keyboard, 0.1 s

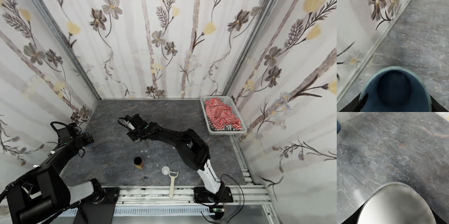R -221 695 402, -55 74 40, 59 0 81, 68. L -531 704 346, -33 75 57, 87 0 50, 72. Camera 804, 1 77 63, 100 -1 0

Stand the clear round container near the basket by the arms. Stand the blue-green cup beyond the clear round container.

R> r2 z27 L> x41
